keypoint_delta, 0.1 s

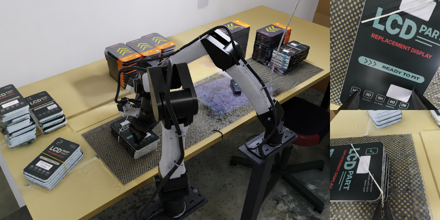R -122 765 978, -62 51 -60, -64 12 76, 2. L -81 751 830, -20 97 12, 51 -1 86, 66. Camera 816, 0 61 79, 100 1 0

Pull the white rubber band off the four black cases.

R469490525503544543511539538 L501512499514505495508503488
